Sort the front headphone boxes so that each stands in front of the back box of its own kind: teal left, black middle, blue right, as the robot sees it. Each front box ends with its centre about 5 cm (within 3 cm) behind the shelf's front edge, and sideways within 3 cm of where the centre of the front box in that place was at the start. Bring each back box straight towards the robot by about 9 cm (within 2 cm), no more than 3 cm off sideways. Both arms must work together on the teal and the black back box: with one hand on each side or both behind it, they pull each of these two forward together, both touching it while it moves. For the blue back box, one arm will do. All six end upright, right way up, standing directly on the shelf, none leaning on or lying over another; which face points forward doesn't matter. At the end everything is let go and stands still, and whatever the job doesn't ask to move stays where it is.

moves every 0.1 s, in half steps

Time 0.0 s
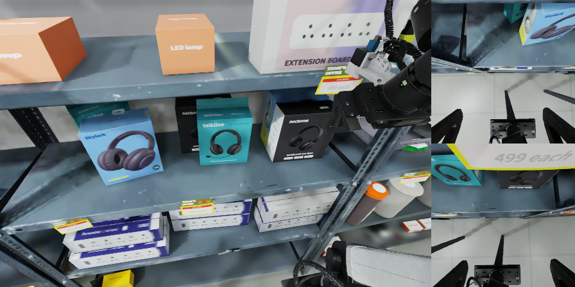C541 R564559333491589546599502516094 L389558303493587548599499517094

R491510494517500503483 L509510496517504503484
R482520488535500505483 L517522493534508504484
R471524486552498509474 L528524495551514507474
R465512495564498512482 L532508508566518511482
R464504515568498515474 L532500526570522511474
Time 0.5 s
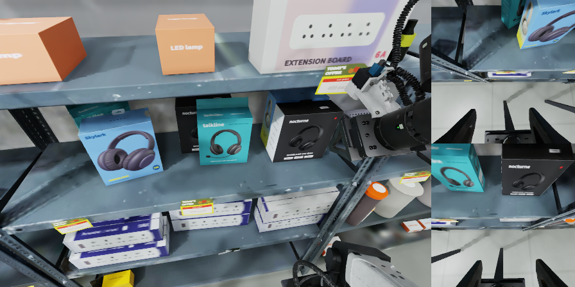C541 R561567327490577563599499517058 L393567299491577563599498516058

R463504525566498516482 L529500536570524511483
R464502536563498515477 L526494543567526510478
R465496541561498515485 L527492544566526511486
R472488548559504513481 L526484545563526511481
R482484556557510513487 L526482545560524510487
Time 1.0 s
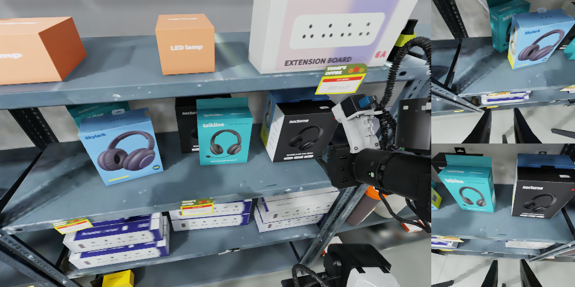C541 R553574329481555581597500523026 L397575302495555583600497508026

R487480559555514514484 L520478544556520508484
R492476560553516515490 L520478544553518508490
R494472559553516515485 L519476543551516507486
R495470557551516514490 L520476540549514505490
R499460542542514513500 L512466528539510505500
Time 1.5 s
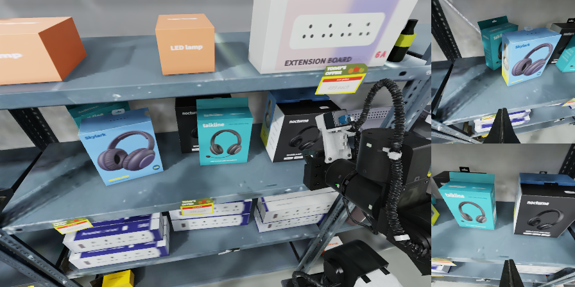C541 R548581338480534592597497522000 L400580310502532595600497499000

R503452527532512512500 L505458518529506504500
R507448514527510511500 L502454511521504505500
R506460508519506511500 L506464506516504506500
R503470505516504509500 L508472504512504504500
R503476505513504508500 L507474503511504502500
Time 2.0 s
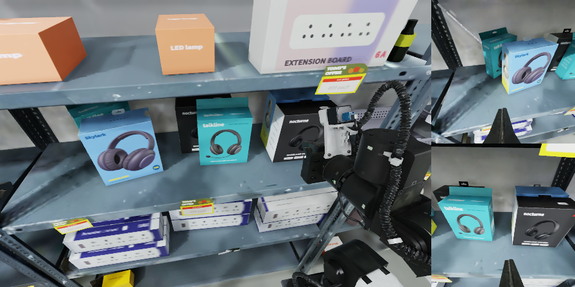C541 R548576340482524595598498519000 L399577311502525597600499498000

R502484503509504506500 L507480503509504503500
R502492503505502504500 L506486501507504503500
L504492499
L504498499
hold
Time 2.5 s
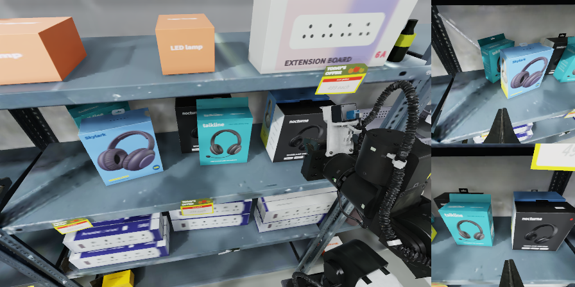C541 R548574341483521596598500518000 L400574312503521598600500496000

hold
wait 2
R469518504496486498500 L498516511497506499500
R441534509493474497500 L497528524494510499500
R398556513491458497514 L495546539493518500500
R367568517487446495506 L492560553491524501500
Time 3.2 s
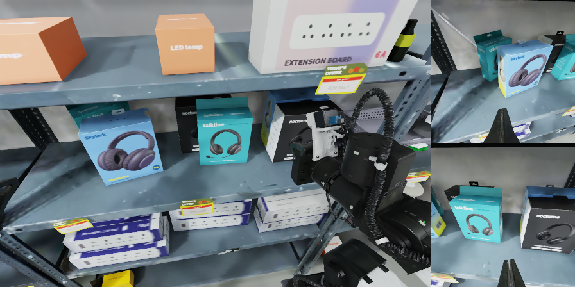C541 R542579342475523594596499526002 L400577314507523597600498493000

R355564518488444496516 L495558557493528504500
R358544518492446498511 L495548557498528508500
R364520519498452501530 L498534554503528512500
R365506521501454502522 L498526554507526514500
R363496522504456502533 L499524556509526513500
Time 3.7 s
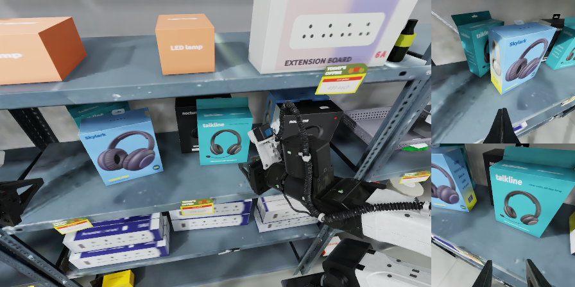C541 R514599345448543574582501558044 L399591326524530592597493477000

R362480528508458504522 L499524556509524513500
R355466535513460508534 L497524557508522512500
R350462538517460510523 L499520559509522511500
R345474539517460510523 L496512565512522511500
R345486539517462510512 L493506572515522512500
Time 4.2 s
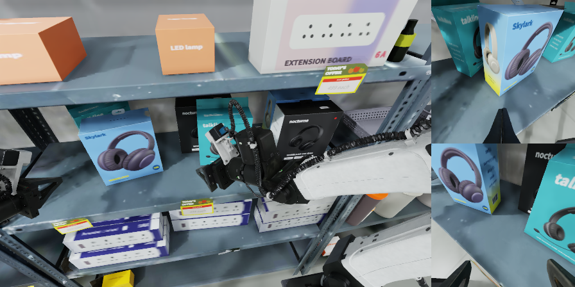C541 R492604351435546561569502572087 L399601335535533588594491466000

R342494541516462513507 L492502578518522512500
R342498541517462515500 L494506577519522511500
R363498537517466515500 L495508568518520509500
R385498529517470515500 L497506557517516508500
R424488515515476512500 L500496539514512507500
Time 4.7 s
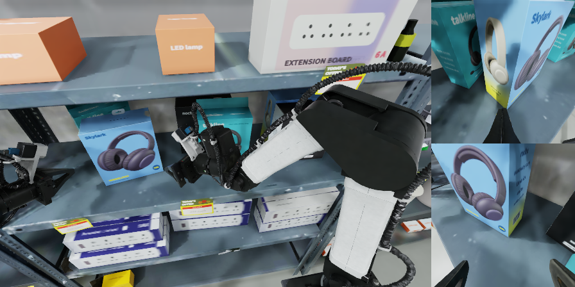C541 R466610360422539549555503584093 L398606347544529585589494455000

R450482507513482508500 L500490524512508507500
R468480500511486505500 L498490516509506506500
R473484499509490503500 L499496513505504504500
R476490500508492502500 L499498510502504503500
R478492500507492500500 L499502510
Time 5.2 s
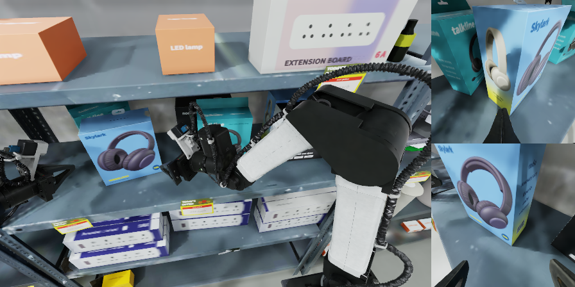C541 R463608360419535548552502586093 L397604349545526585589498454000

R480496499506492501500 L500502507
R489502498503494498500 L501506502
R495506496 L502506499
R498504497 L502504499
L500504500
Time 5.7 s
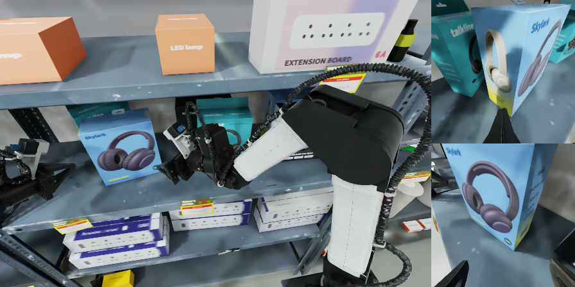C541 R461607360418534546549500587093 L397604350546526585588499453000

hold
R503504501 L500504500
R503504501 L501504497
R503504501 L501504497
R503504501 L501504497
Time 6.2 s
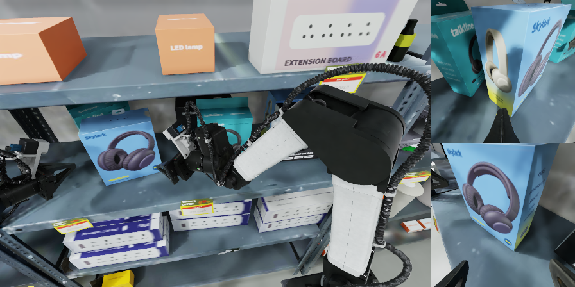C541 R461607360418534546549499587093 L397605350546526585588499452000

R503504501
R503504501
R503504501
R503504501
hold
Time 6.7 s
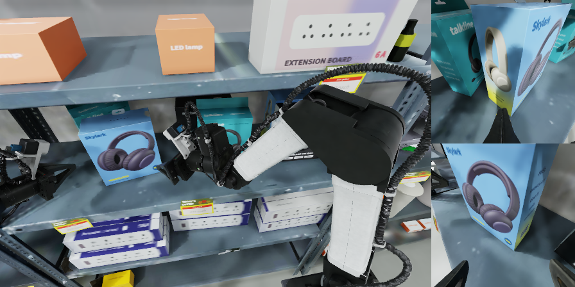C541 R461607360418534546549500587093 L398605350546527585588498452000

hold
hold
hold
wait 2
R484506508501498504500 L490512514502502499500
R468512514503496508500 L481526525503506498500
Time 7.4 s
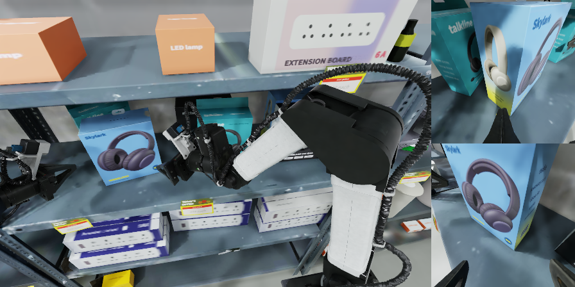C541 R461608360418535546549500587093 L398605350547527584588498452000

R452524525505490511500 L485540546506510498500
R445526530507486514500 L495538561513514501500
R445526532511482519500 L509534559518516505500
R447524533513480523500 L521532556521516505500
R458522523512482521500 L528524539519512504500
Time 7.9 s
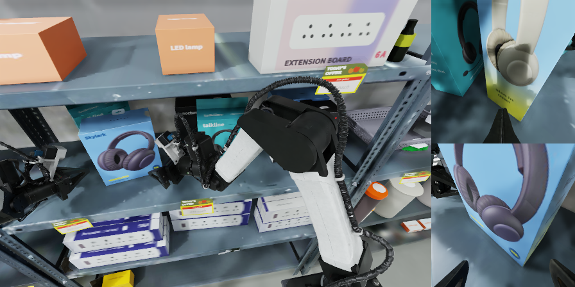C541 R450621365413532538540503591093 L398620359555527579583493445000

R469518518512486518500 L525518527518508505500
R468496502513490515500 L526500521517504503500
R461480492512494514500 L532488522515500504500
R461474481511496512500 L533486517511498502500
R463478470508498509500 L528490513507496503500
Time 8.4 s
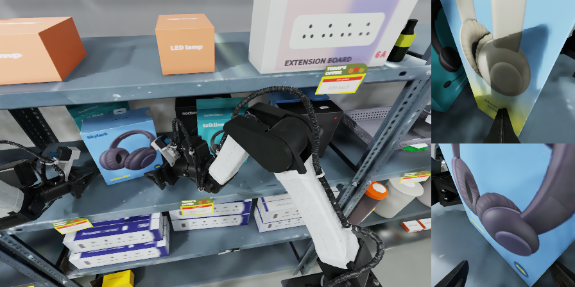C541 R445623367410527535537502593093 L405621362559523578580497440000

R472488473507498507500 L516496506504494502500
R474486472507496507500 L514496503
R477486472506492508500 L514496500
R477486472506492508500 L513496498
R477486472506492508500 L513496498
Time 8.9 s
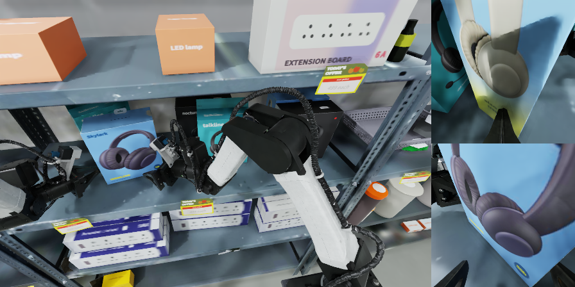C541 R445623367412527538540501592093 L405621363556523579582498443000

R477486472506492508500 L513496498
R479486473503490508500 L513496498
R480486475503490508500 L513498498
R482486473503490508500 L513498498
R482486473502490506500 L513498498
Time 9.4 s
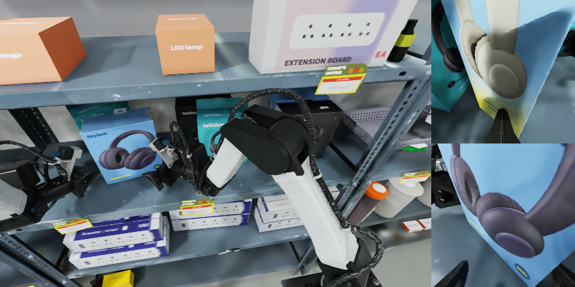C541 R444623367412526539541500591093 L405621363554523581583499445000

R483486475502490506500 L512498497502506499500
R483486475502488506500 L512498497502506499500
R479466468502488506500 L519488497502506499500
R474446462502488506500 L524478496502506499500
R483446456502488506500 L533472492501508497500
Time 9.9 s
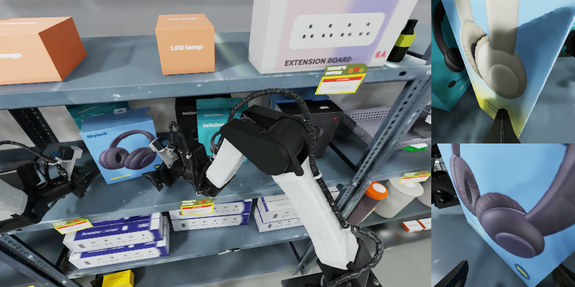C541 R444623367413527540542499591093 L405621363553523582584499446000

R494444451502488506500 L543466488501508497500
R516446441502486506500 L561466480503512498500
R534448432503486508500 L574466474505514497500
R544448429504484509500 L583470473508516497500
R549448433505484511500 L588470472509516499500
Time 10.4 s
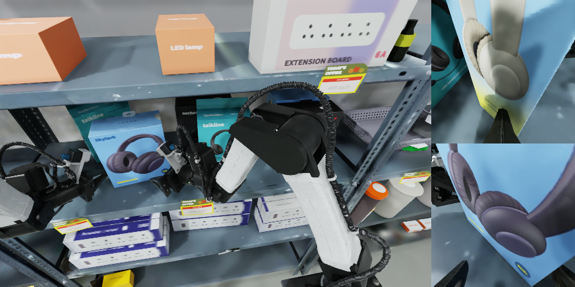C541 R453624361415531543545500589094 L413622360553525581584497446000

R550448438504482514500 L589474474511516498500
R552448441504482514500 L589478471511516498500
R550448442506480516500 L589488474511516498500
R550448442507480514500 L585496476511516498500
R550448442507480514500 L585496479511514498500
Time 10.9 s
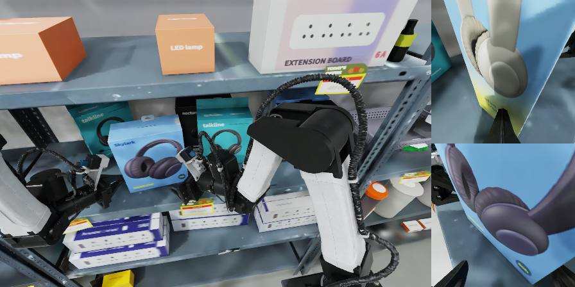C541 R468624355417533545547501588094 L428622355557524579581498442000

R550448442508478516500 L583496480508514497500
R551448444508478516500 L584492477505514497500
R551448444510478515500 L583490480505514497500
R552450445510478515500 L584488482505512497500
R553452450513478515500 L584488485505512497500
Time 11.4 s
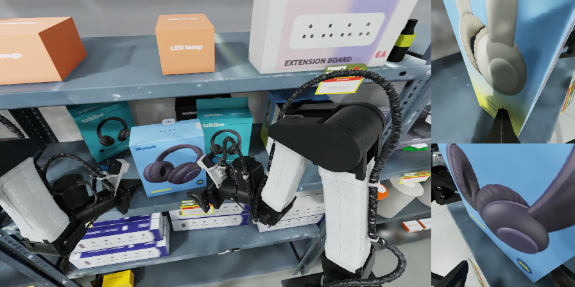C541 R484625349418534546550503587094 L444623351561523576578499438000

R554454454513478515500 L583492487505510497500
R554458454514476514500 L581494491505510497500
R555460456513476513500 L583494495505510497500
R557462459515476512500 L585494501505508497500
R561462461515478512500 L588492509505506497500
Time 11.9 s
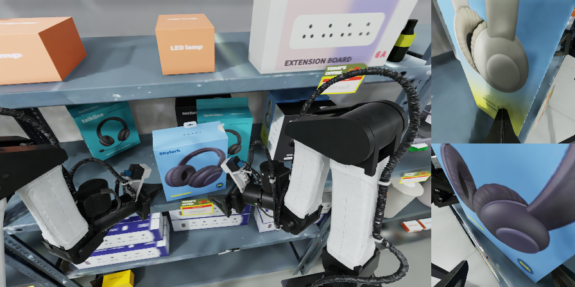C541 R498625347418533547551504586094 L458623347565523573575499434000

R564462462515478512500 L591492513505506497500
R565462464515478512500 L593490520505504497500
R568460464517478510500 L592490525
R570460468517478510500 L595488530
R569462466517478510500 L594488536503498498500
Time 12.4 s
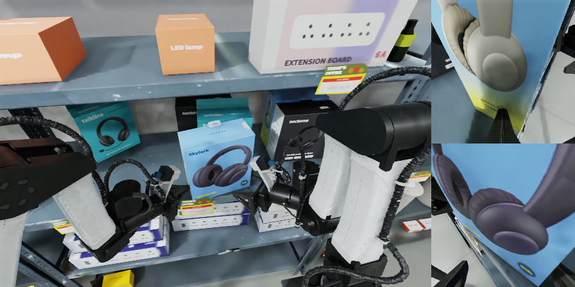C541 R518622349420528553556502583094 L480624346570522568570499429000

R572480464513478508500 L596488539
R574502455506478508500 L596488542504494499500
R567514453499480510500 L588486542504490499500
R558514456498480511500 L580486540504490499500
R540508459499480513500 L563484540502488499500
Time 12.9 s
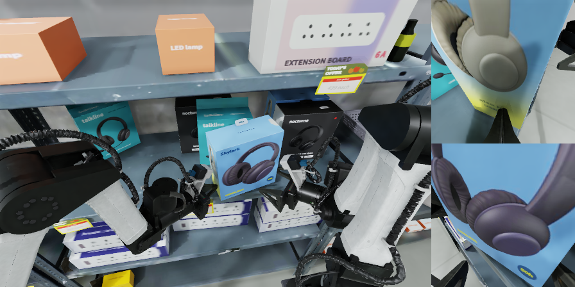C541 R537622352422524558559496581094 L500624348572522566568500427000

R529504457496480515500 L553484539503488498500
R520500455494482516500 L545484538503488498500
R519496456495484518500 L543484536503490498500
R514492457493488519500 L542484534503490498500
R513492455493490522500 L542484534503492498500
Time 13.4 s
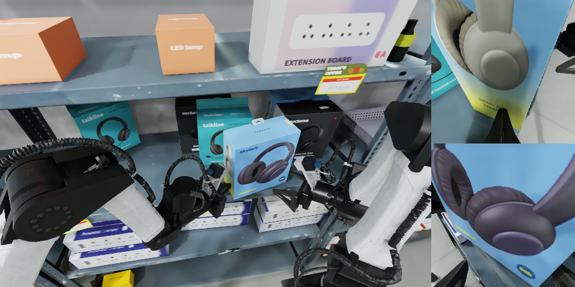C541 R547624353423524558559493581094 L509625349571523567569500427000

R499490455493490522500 L528482534503492498500
R486486454493488522500 L514482532503492498500
R476484454493488522500 L504482531503492498500
R475484456491488523500 L503482529505492497500
R475482456492490524500 L503482529505492497500
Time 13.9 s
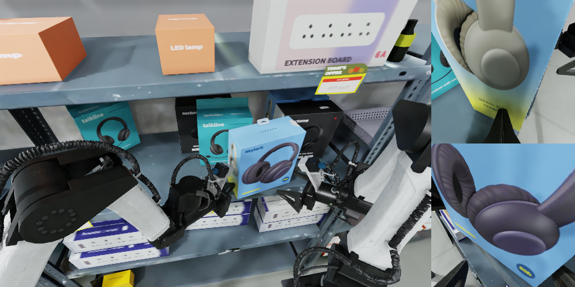C541 R550625353423525558558491581094 L512625349571523567569500427000

R475482456491490526500 L503482529505492497500
R475482456491490526500 L503482529505492497500
R475482456491490526500 L503482529505492497500
R488482457491492526500 L517482529505492497500
R500482461492494527500 L531482532503492498500
R511482463493496529500 L543482531503494498500
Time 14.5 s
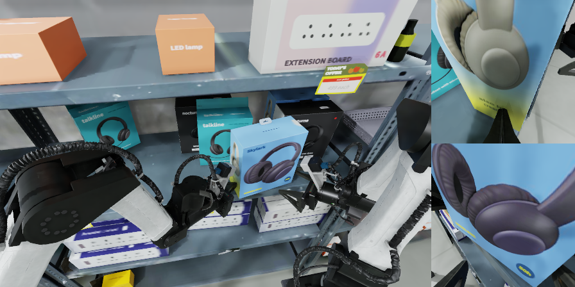C541 R552624353423524559558490581094 L514625350570523567569500428000

R515482466493498529500 L547482531503494498500
R514486464491500530500 L549482530503494498500
R516488463490502531500 L550482531503492498500
R520488465489506534500 L557482534503492498500
R526484468490508536500 L564482534503492498500
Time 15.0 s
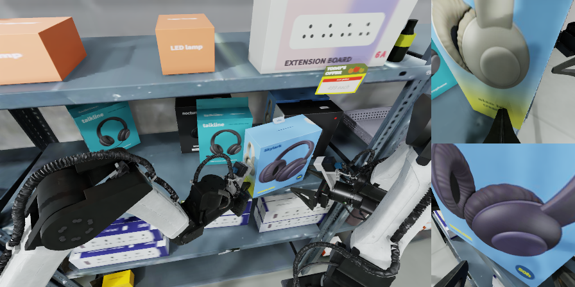C541 R562625356425522562560487579094 L525625350571524567568500427000

R535476474491514537500 L575482536503492498500
R542466479492520539500 L585482537503490498500
R532466479490520538500 L572482536503490498500
R517472479488518539500 L558482533502492499500
R499482477486512541500 L539480529502492499500
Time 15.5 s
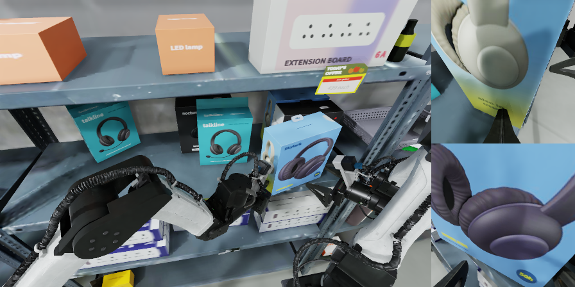C541 R575623359431517570568483571094 L539626353570524568570501428000

R493488476485510539500 L532480529502494499500
R489494473485510539500 L525480527502494496500
R485500471484510537500 L522480526502496496500
R485502471484508537500 L520478525504496495500
R485500474486506536500 L521478524504496495500
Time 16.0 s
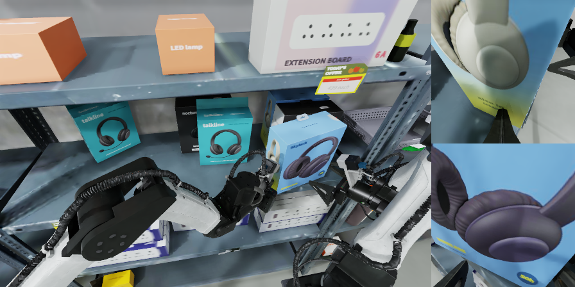C541 R578623360435515574573485567094 L543626354569525568570501429000

R485500474487506535500 L521478524504496495500
R484500472487506535500 L520478523505496497500
R483500471487506535500 L520478523505496497500
R484500472488504532500 L520478523504496495500
R484498472490502531500 L520478523504496495500
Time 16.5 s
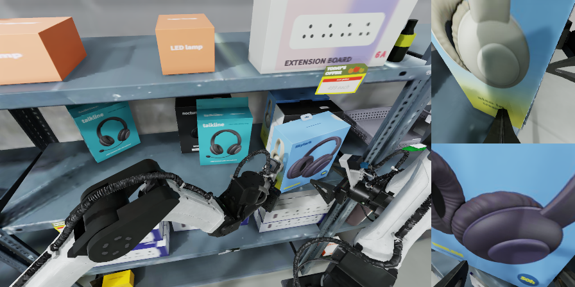C541 R580624361437514577576487564094 L545626354569525568570501429000

R484498472490502531500 L519480521502496496500
R483500471490502531500 L519478521503496498500
R484500470490502531500 L519478521503496498500
R485500471488502529500 L520478523504496495500
R484500472490502528500 L520478523504496495500
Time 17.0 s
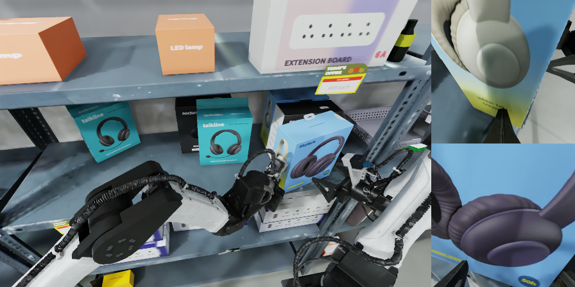C541 R582623362440512579578489561094 L547626354569526568570501429000

R484502472490502528500 L518478524504496495500
R484504472489502527500 L518478524504496495500
R488500475491502526500 L518478524504496495500
R488500475492502524500 L520478523504496495500
R488502475492502524500 L521478524505496497500
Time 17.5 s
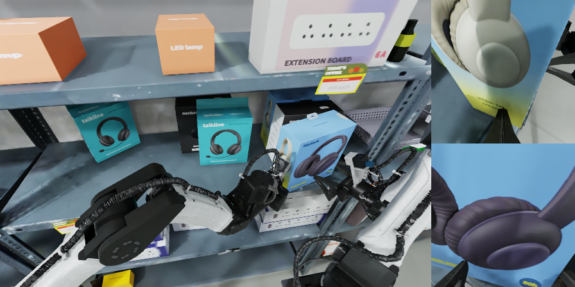C541 R585623364444510582582490557094 L550626355569526568570501429000

R490502475491502523500 L523478523505496497500
R492498477493502522500 L524478525505496497500
R491500480493502522500 L524478525503496498500
R489504476492500520500 L520478523502496496500
R486504476492500520500 L516478520504496495500
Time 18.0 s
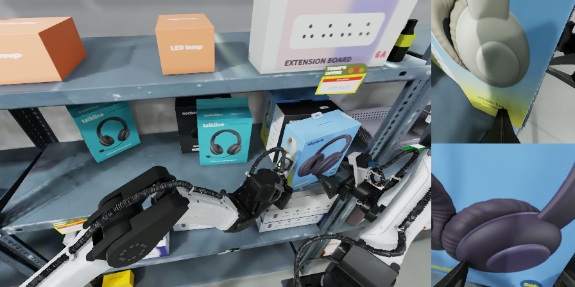C541 R588623365448508585585491553094 L554626356568526569571501430000

R485500474491496518500 L510476518504496495500
R485502474491496518500 L504474517504496495500
R498496475489496519500 L488468518504492495500
R509490477489496519500 L471462522504488495500
R518484481489494519500 L458456523504484495500
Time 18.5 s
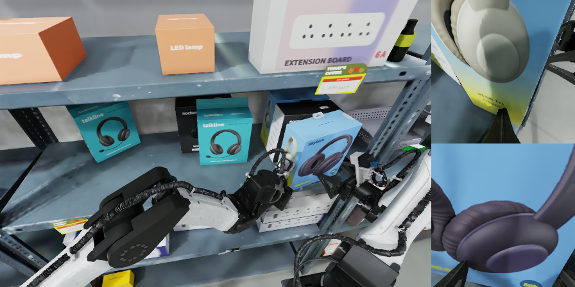C541 R588623365448507585585494552094 L553627356568526569571501430000

R529474485493494514500 L445444530505480497500
R527480487492498513500 L453420541509478492500
R524494482488504515500 L461400550513478487500
R514506478487506516500 L468402553512478485500
R513508479487508516500 L467418551511480488500
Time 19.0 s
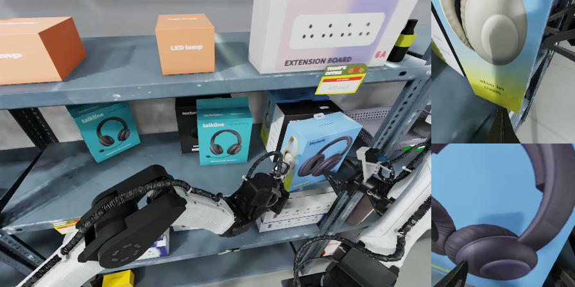C541 R590619365442506581581495558094 L550628353567529569572501430000

R513504484489508512500 L467432551508480490500
R515502483491508511500 L467436548509480492500
R516502484491508511500 L469434550509480492500
R516500484492508510500 L469434550509480492500
R513500487491508508500 L475440541509484492500
